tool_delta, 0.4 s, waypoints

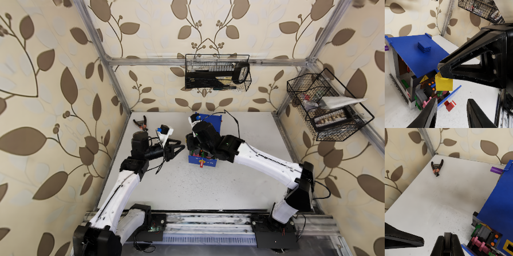R -21 599 434, -52 55 65, 85 26 46, 7. L -60 614 398, 86 25 45, 51 -32 -80, 37. Camera 889, -1 78 63, 100 1 0

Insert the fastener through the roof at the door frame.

R502499498501501501493 L498494494504499500501
